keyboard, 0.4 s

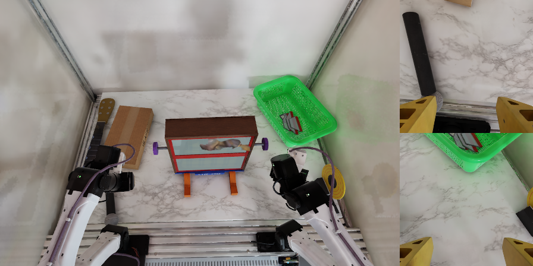R 310 785 329, 32 68 66, 93 -9 -36, 59. L -289 791 282, -3 95 31, 100 0 9, 47. Camera 986, -1 85 52, 100 1 0

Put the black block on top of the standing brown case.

R> d23 f21 s4 e9 l1 z6 L> a38 f28 s13 k6 q4
